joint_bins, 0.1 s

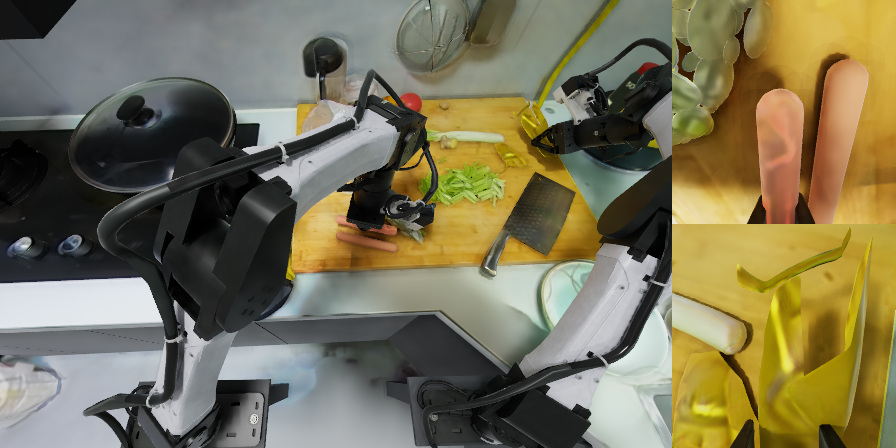R joints -34 146 132 -50 -30 -44, 537 -485 76, 61 21 -76, 31 -95 -2, 33. L joints -41 129 110 -72 0 64, 330 -51 58, -1 2 -100, -97 25 2, 13. Camera 58 10 546, 48 -1 -87, -2 -100 0

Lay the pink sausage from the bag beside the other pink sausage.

128 128 125 131 128 128 76 128 129 128 129 128 128 23
